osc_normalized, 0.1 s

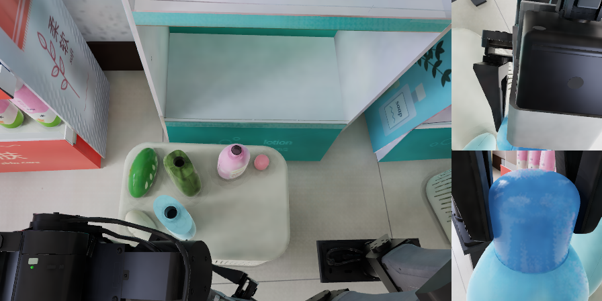R -27 27 119, 53 83 -17, 85 -53 7, 59. L -27 34 193, -14 -41 -90, -91 41 -4, 28. Camera 5 9 703, 31 -6 -95, -2 -100 5

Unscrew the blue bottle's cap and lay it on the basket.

[-0.003, 0.002, 0.002, 0.000, 0.000, 0.000, 0.59, -0.002, 0.005, 0.014, -0.009, 0.006, 0.302, 1.00]
